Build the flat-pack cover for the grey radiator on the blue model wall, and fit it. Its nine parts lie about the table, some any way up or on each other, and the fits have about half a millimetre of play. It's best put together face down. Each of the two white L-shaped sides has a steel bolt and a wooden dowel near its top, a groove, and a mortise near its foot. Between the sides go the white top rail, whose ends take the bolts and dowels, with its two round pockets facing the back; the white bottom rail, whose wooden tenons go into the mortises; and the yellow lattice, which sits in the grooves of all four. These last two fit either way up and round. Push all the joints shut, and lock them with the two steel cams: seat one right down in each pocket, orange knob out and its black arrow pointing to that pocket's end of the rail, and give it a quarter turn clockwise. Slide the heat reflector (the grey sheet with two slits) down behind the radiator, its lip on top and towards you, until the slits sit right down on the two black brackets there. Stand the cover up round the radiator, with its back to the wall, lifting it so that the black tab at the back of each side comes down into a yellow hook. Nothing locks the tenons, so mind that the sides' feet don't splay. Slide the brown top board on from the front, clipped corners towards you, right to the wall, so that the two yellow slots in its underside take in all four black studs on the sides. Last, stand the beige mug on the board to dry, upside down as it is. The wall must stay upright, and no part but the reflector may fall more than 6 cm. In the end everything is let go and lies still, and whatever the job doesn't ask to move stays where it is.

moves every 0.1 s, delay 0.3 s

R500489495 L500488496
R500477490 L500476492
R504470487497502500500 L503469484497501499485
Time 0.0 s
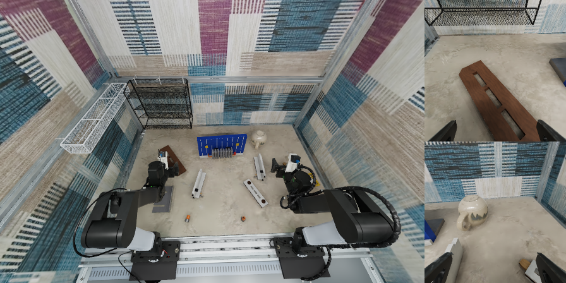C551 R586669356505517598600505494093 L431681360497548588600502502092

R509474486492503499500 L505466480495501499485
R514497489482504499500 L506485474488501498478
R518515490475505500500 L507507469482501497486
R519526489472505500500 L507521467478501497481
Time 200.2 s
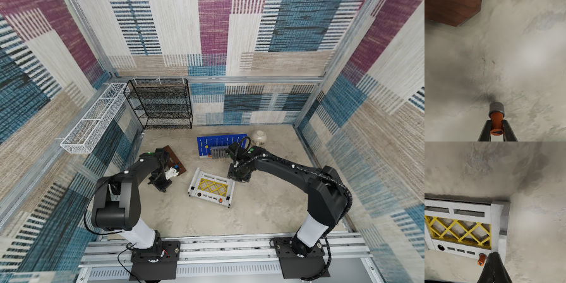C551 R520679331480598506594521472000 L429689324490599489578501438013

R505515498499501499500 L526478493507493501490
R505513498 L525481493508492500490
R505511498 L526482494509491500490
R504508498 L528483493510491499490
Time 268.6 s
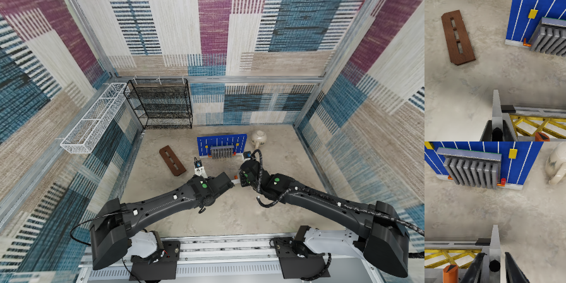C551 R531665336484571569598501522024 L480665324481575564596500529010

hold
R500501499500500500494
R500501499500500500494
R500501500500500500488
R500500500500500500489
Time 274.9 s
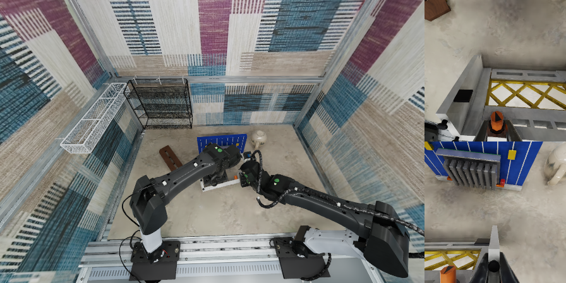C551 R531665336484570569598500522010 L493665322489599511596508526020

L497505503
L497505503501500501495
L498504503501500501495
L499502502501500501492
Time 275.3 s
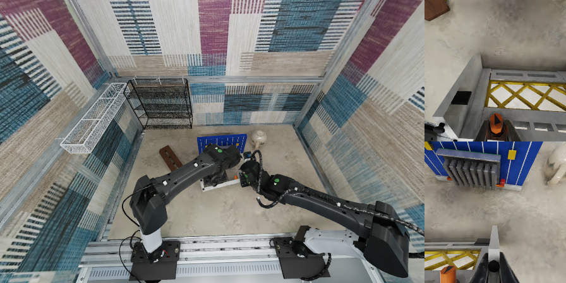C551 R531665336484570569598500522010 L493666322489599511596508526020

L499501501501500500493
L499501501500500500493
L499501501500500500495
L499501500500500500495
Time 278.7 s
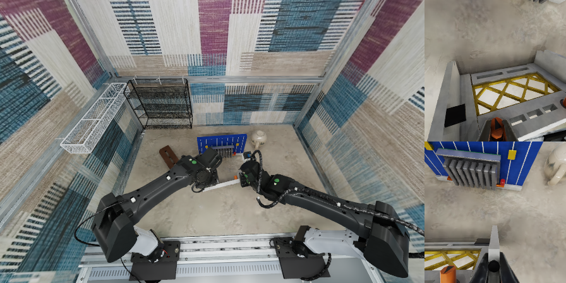C551 R531665336484570569598500522010 L493667323528594520594469512014

L501500499501504493500
L501500499501504493500
L501500499501504494500
L501500499500503496500
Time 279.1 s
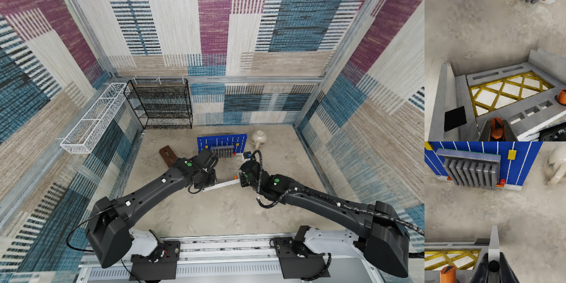C551 R531665336484570569598500522010 L493667323534592521592463510014

L501500499500502498500
hold
hold
L500500499500502499514
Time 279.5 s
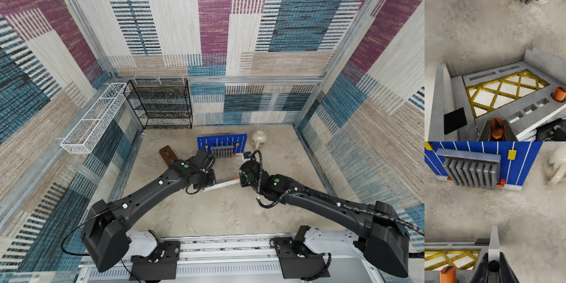C551 R531665336484570569598500522010 L493667323539590521591459508014

L500500499500502499508
L500496499
L499492499499501499500
L499489499
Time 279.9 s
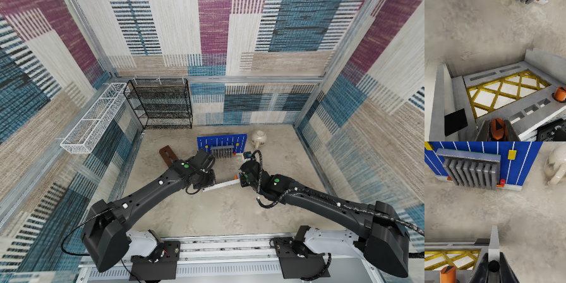C551 R531665336484570569598501522010 L493667323539590522591459508021

L498486499499500499500
L498481497499499502500
L497477496498498504500
L497474495498497506500
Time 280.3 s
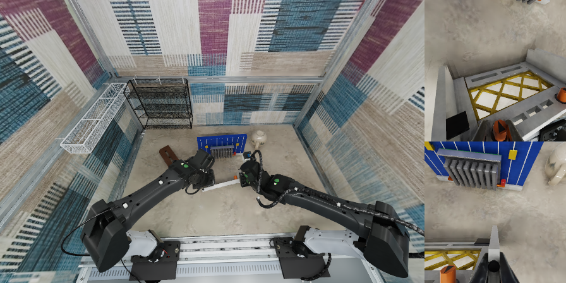C551 R531665336484570569598501522010 L492667323538590521591460507023

L496475495498496508500
L495479493499495510505
L493482493502494512505
L490487493508492514507
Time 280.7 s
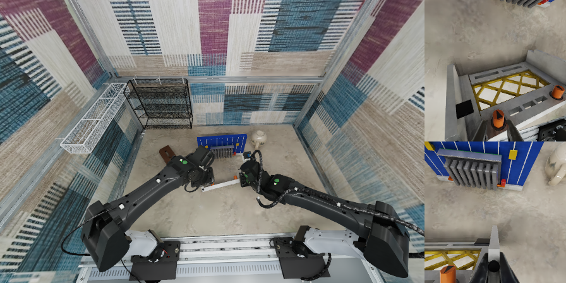C551 R531665336484570569598501522010 L491662323534592521593464509023

L488491495514490516500
L486492497519489517507
L482491499523487517505
L479489501525486517500
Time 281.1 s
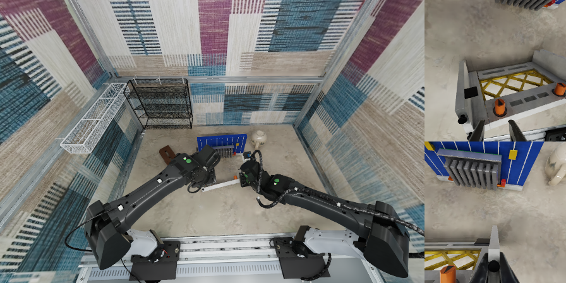C551 R531665336484570569598501522010 L489659320518595526597478511030

L479486503527486516500
L481489505527486514500
L482492506527487512500
L486496508525489508500
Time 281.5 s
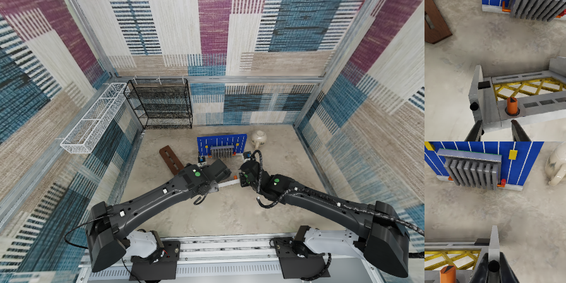C551 R531665336484570569598501522010 L486660318498589545599495515034

L491498510523491504500
L495497513519493500500
L496498512514495499500
L499498511508497498500
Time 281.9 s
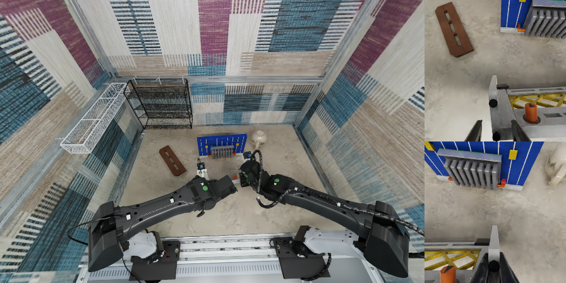C551 R531665336484570569598501522010 L482662317484579560598504521034

L500499509505498498500
L501498506503499498500
L501497505503499498500
L501496503
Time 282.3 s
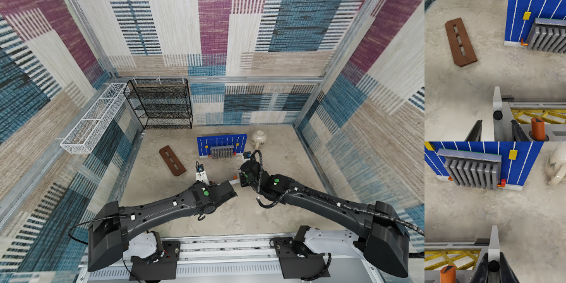C551 R531665336484570569598501522010 L480664320480571568597502525034

L501496502
L500496502
L500496502
L500496502
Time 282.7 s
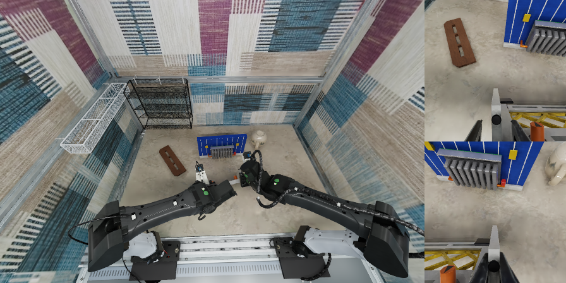C551 R531665336484570569598501522010 L480664321481570569597501526034

L500496502
L500496501
L500496501
L500497501
L500497501
L500497501
L500498501
L500498500
L501498500
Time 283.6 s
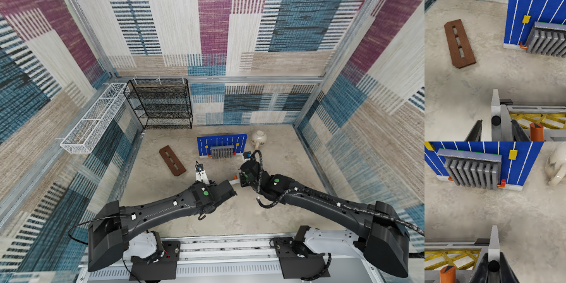C551 R531665336484570569598501522010 L480664321481569569597501526034

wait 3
L500501501499500500495
L499503503499500500495
L499504504499500500491
L499505504499500500492
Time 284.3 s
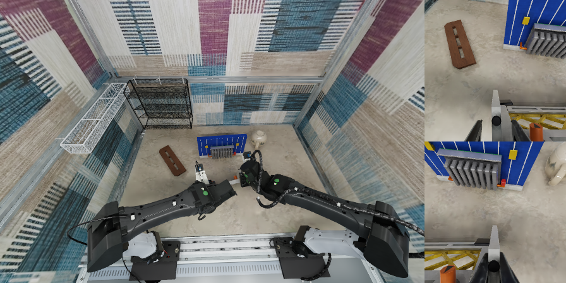C551 R531665336484570569598501522010 L480663321481569570597500526034

L500507503499500500494
L499509503
L499509502
L499509500
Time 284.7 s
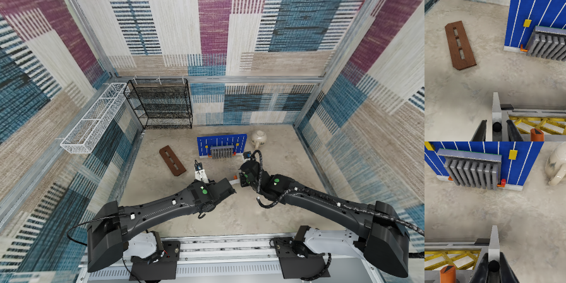C551 R531665336484570569598501522010 L480663323481569570596499527024

L500508499497501501500
L500508498497501501500
L500508498497501501495
L500508498497501501495
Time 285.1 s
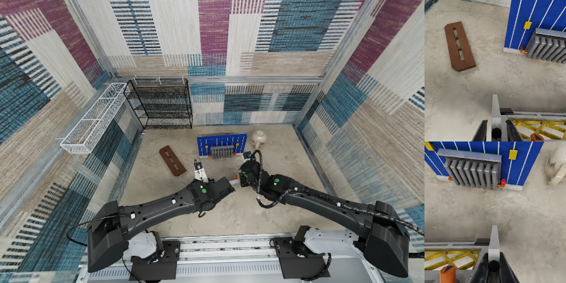C551 R531665336484570569598501522010 L480663324481568570596498528023

L500508498497501501491
L500507498497501501491
L501505498498500500492
L501504499499500500495
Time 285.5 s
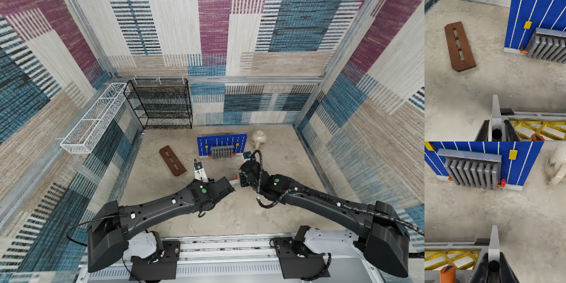C551 R531665336484570569598501522010 L480664324481569570596499528017

L500504499499500501495
L500503499499500501495
L500503499499500501495
L500503499499500501506
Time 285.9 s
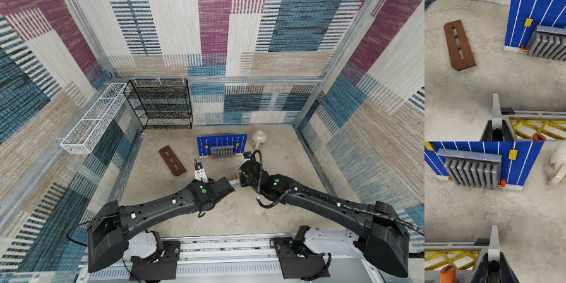C551 R531665336484570569598501522010 L480664324481569570596499527010

L500503499
L500503499
L500503499
L500503499
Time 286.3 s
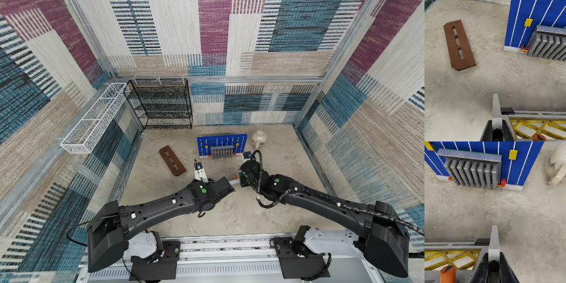C551 R531665336484570569598501522010 L480664324481569570596499527010

L500503499
L500503499
L500503499
R498500499499499500506 L504503499499501500500
R495500498499498501500 L507503499499502499500
R493500498 L509503500499503499500
R492500498499498502500 L510503500499503498500
R493496498499498502500 L509499501499502498500
R493492499499497502500 L508495502499502498500
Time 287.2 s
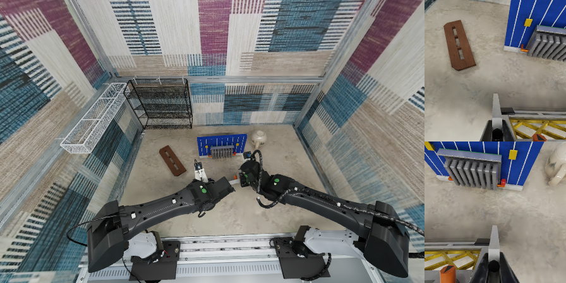C551 R531665336484570569598501522010 L480664324481569570596500527010

R494489503498498502500 L508491507498503497500
R493485507497498502500 L508487511497504497500
R492486514496499503500 L508487519495505496500
R492487520495500504500 L509486526494506496500
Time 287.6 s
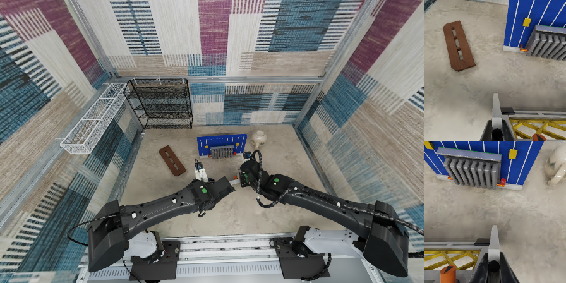C551 R531665336484571569598500522010 L480664324481569569597500526010

R492489523494501505500 L509486531494507496500
R493490524494501505500 L510486534495507495500
R493489524494501505500 L511485534496508495500
R493489524494501505500 L511484535496509495500
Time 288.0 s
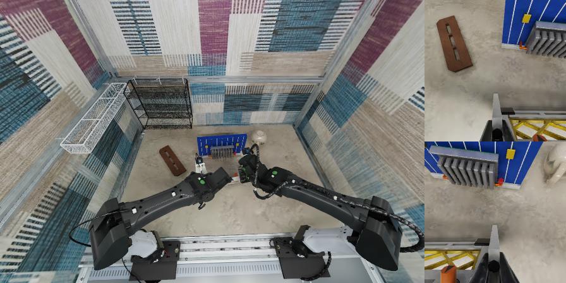C551 R532664340488576564598499520010 L480664329483576563597502523010

R493488524494501505500 L511484535496509495500
R492488524495501505500 L511483535496509495500
R492488524495501505500 L511483534496508494500
R491488523494501505500 L510483532496508494500
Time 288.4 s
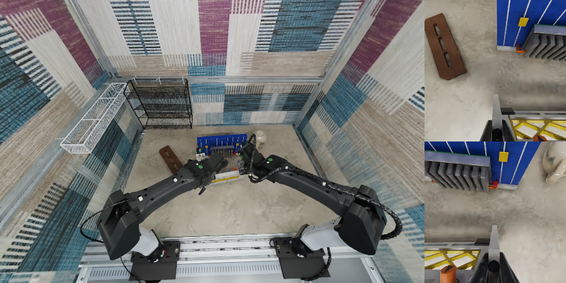C551 R533664348492583556599499516010 L480665340488583555598502518010

R490488516496500506500 L510484521498506495500
R490489514497500506500 L510484519498506495500
R490489512497500506500 L510484517498505495500
R489489515497500506500 L509483519498505495500
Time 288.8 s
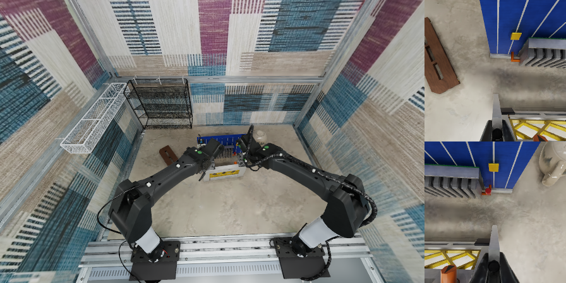C551 R534664354495586550599499512010 L481665349492586550599502514010

R488489513499499507500 L507483515500503495500
R489489510499499507500 L507483512500503495500
R489489508499499507500 L508483510501503495500
R488489510500499507500 L508483513501503495500
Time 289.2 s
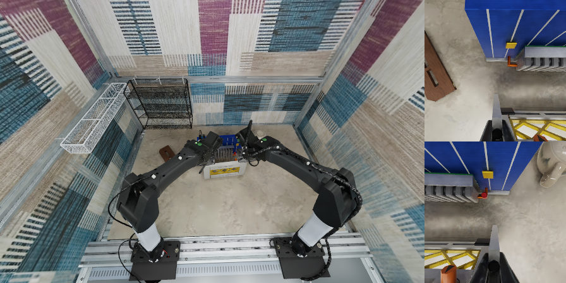C551 R534664358498589546600498509010 L482665354494589545599501510010

R488489511500500507500 L507483513501503495500
R488489511500500507500 L507484513501503495500
R488489511499500507500 L507483513501502495500
R489490509500499507500 L507483510502502496500
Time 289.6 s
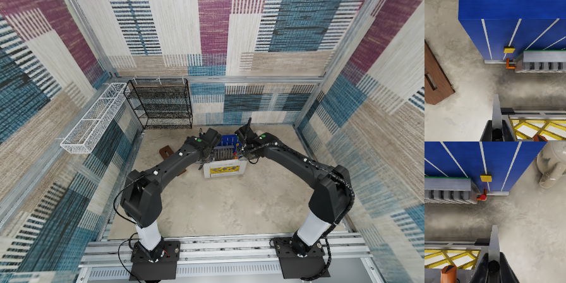C551 R534664359498590543600498508010 L482665356496591542600501508010

R488490506501499507500 L507483507502502496500
R488490503502499507500 L507484504503501496500
R488490504502499507500 L507483504503501496500
R489489505502499507500 L507483504504501496500
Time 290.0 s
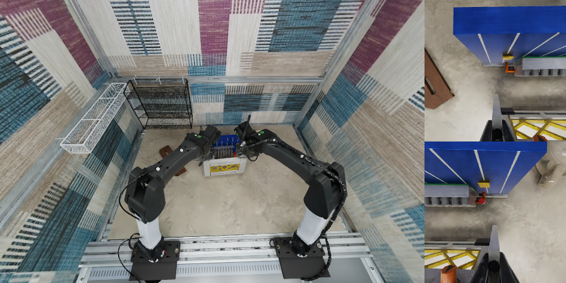C551 R535663362500591541600497507010 L482665359497592540600501507010

R489489505503499507500 L506483504504501496500
R489491505503499507500 L506485504504500496500
R490493505503499506500 L506487504503500496500
R491493504503499506500 L505488503503500496500
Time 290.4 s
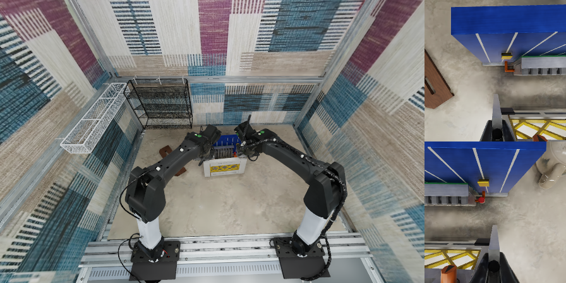C551 R535663362499592540600498507010 L482665359497592540600501506010

R492493504503499505500 L505490504503500496500
R493494503502499504500 L505493502503500497500
R494494502502500503500 L506494501502501497500
R494494502502500503500 L505494501502500497500
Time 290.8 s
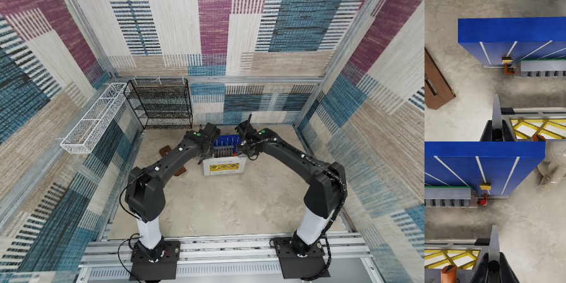C551 R534662362497591541600500507010 L482663360497591540600500507010

R494494502502500503500 L505494501502500497500
R494495502502500503500 L505494501502500497500
R495495501501500503500 L505495501502500498500
R495495501 L505497501
R496496500 L505498501
R496497499 L505499501
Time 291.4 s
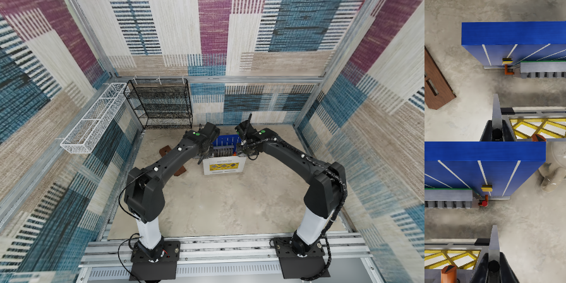C551 R534662363497591541600500507010 L482662360497591541600500507010

R497498499 L506500501
R497498499 L506500501
R496498505 L505500507
R496497511500499502500 L505500513501500497500
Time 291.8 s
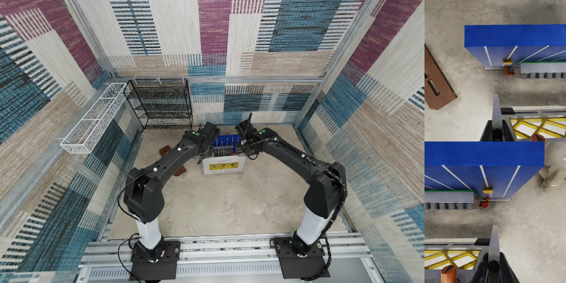C551 R534662363496591542600501507010 L481661360497591542600500507010

R495498517 L504500518
R494504519 L504505521
R494513513497498500500 L505513515497501499500
R495518509495498499500 L506518513496502500500
R495519507495498499500 L506520510495502500500
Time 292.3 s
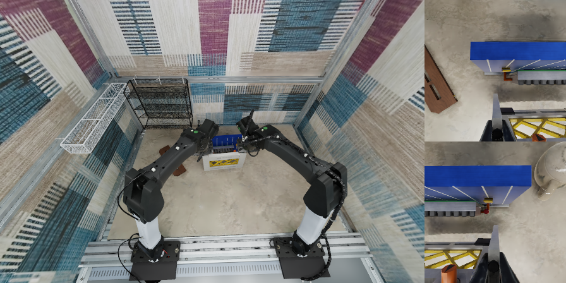C551 R533656368495588547600503507010 L481656364499589546600497508010

R495517509495498500500 L506518511495502500500
R495517505495497500500 L506517508495502499500
R495517504494497499500 L506518507495502499500
R495517504494497499500 L505518506494502500500
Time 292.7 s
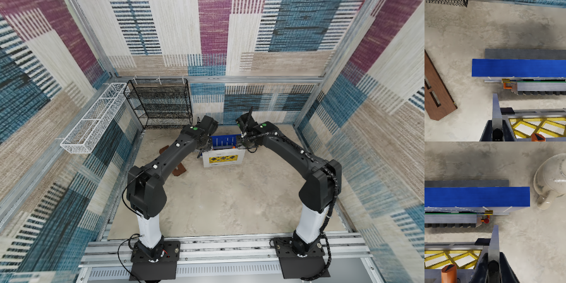C551 R533656372495588547600502506010 L481656368498588547600497509010

R495517505494497500500 L505518508494502500500
R495519504494497500500 L506519508494503500500
R495520501493497499500 L506520504494503500500
R494520499493497499500 L505521501494503499500
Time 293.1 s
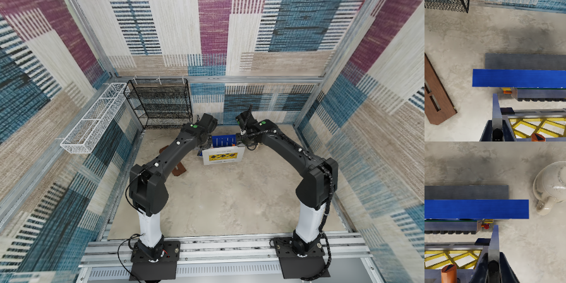C551 R533656375495588548600502506010 L480656371498588548599497510010

R495520496493497499500 L506521499493503499500
R496520495493497499500 L507521498493503499500
R496520494493497499500 L507521498494503499500
R496520494493497499500 L507521498494503499500
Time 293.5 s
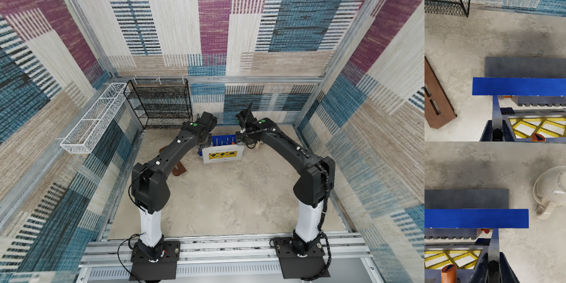C551 R533655377495587548600503507010 L480656373498588548600497510010

R496518495494498499500 L506519498494502499500
R496513495495498500500 L506514498496502500500
R496508495497498500500 L505509498497502500500
R496507496497498500500 L505507498
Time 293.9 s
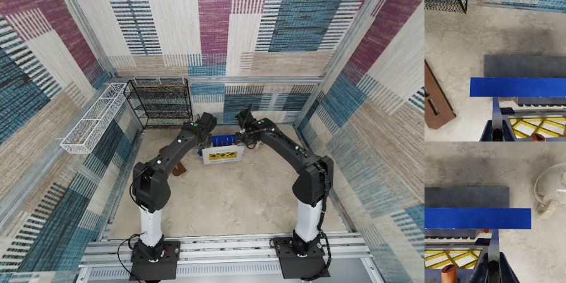C551 R533658377495589546600502507010 L480659373499589545600497509010

R496507496497498500500 L505507498
R494509495496498501500 L504509498497502500500
R493512494495499501500 L504511499496503500500
R492515494494499501500 L503513500495503501500
R492516494493500501500 L503514501494504501500
R492514494494502501500 L503512503495505501500
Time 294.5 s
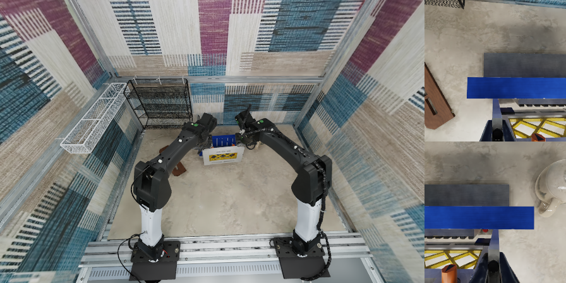C551 R533659376495589545600502507010 L481659373499590544600497509010

R493512494495504502500 L503510505496506500500
R494509494496504501500 L504508505497507500500
R495508495497504501500 L505507505497506500500
R497507496497503501500 L507507502497505500500
